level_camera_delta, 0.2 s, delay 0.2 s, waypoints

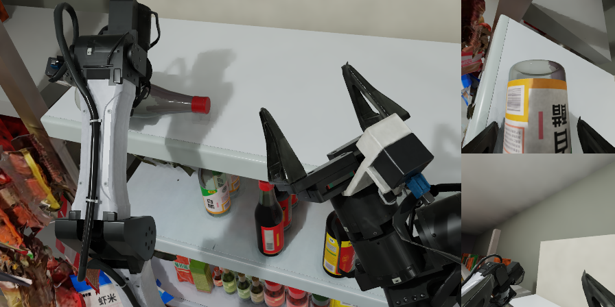R 51 263 328, -38 -69 62, 89 -9 45, 92. L -274 456 629, -50 64 58, 21 -56 80, 79. Camera 867, -8 71 70, 99 11 0

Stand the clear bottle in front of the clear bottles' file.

R482512505497502493500 L501513506497501500499
